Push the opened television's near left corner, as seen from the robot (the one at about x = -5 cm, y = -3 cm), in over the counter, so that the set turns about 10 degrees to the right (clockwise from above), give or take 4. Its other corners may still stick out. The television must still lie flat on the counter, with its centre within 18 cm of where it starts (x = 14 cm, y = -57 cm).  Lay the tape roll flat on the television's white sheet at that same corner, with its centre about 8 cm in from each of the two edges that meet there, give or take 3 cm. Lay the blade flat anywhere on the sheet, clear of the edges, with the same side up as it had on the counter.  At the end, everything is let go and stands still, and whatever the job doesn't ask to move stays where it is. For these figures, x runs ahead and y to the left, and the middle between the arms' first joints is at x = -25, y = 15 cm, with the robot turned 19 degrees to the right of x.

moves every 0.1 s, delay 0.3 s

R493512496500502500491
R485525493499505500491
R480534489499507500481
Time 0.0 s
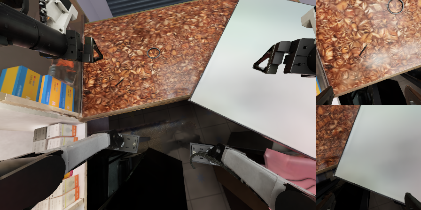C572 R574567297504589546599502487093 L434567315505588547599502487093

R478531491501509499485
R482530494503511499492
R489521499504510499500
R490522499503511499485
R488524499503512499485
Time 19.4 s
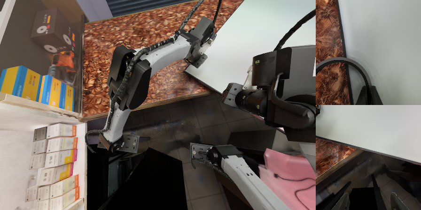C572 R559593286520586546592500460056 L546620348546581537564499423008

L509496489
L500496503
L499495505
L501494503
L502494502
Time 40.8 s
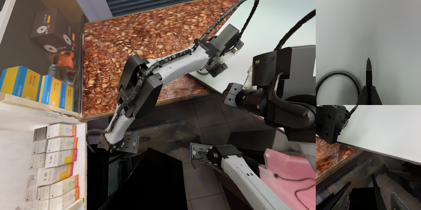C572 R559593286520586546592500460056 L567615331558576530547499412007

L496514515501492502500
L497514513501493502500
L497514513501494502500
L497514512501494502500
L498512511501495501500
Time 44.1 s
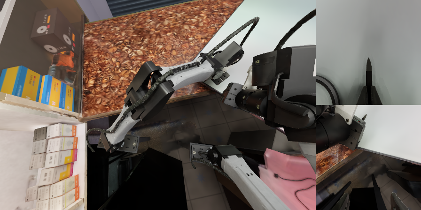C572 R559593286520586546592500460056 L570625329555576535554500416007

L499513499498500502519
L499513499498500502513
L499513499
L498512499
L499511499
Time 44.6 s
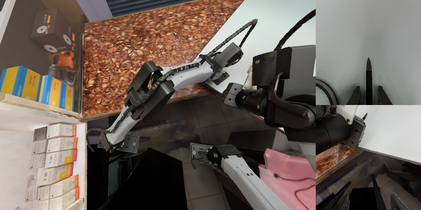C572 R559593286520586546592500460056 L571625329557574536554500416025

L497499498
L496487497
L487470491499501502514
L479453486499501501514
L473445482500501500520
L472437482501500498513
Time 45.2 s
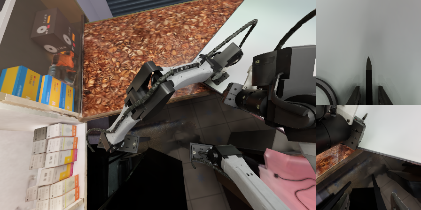C572 R559593286520586546592500460056 L570625329556575535554500416028

L479441487503500496512
L485451490503500496505
L488466493502500497505
L490475494
L492476495
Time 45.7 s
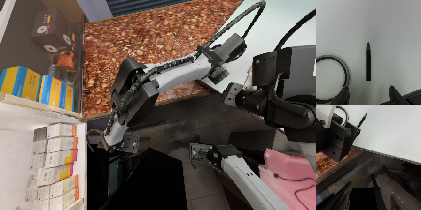C572 R559593286520586546592500460056 L562614324553577534554499416054

L494472496502500497500
L496469497503500496500
L497468498503500495500
L498468499503500495500
L498470499503500495500
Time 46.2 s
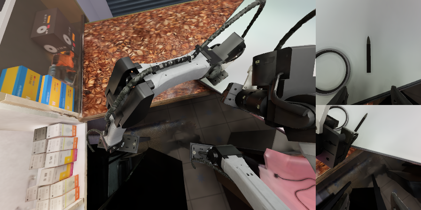C572 R559593286520586546592500460056 L560614322552579533554499416058

L498470498503500495500
L499472499503500495500
L500481500502500497500
L500494500
L501504500
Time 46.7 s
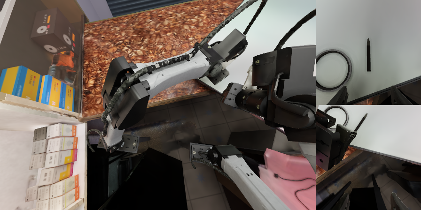C572 R559593286520586546592500460056 L559609322553577534554499416058

L501505500
L501505501
L501504501
L501504501
L501504501
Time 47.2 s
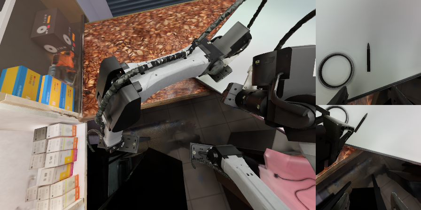C572 R559593286520586546592500460056 L559605322555576535554499416058

L502504501
L501504501
L501503501
L501503501
L501502501
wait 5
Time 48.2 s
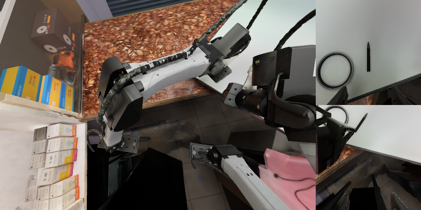C572 R559593286520586546592500460056 L559606322555576535554499416058

hold
hold
hold
hold
hold
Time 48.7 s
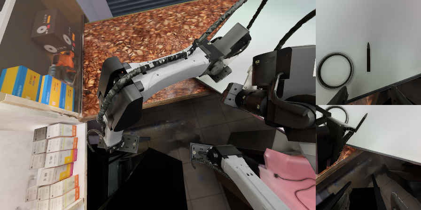C572 R559593286520586546592500460056 L559606322555576535554499416058

hold
hold
hold
hold
hold
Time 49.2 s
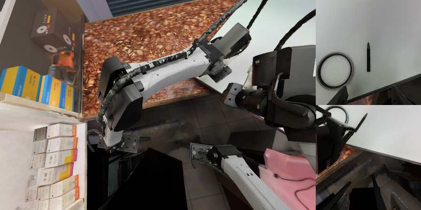C572 R559593286520586546592500460056 L559606322555576535554499416058

done
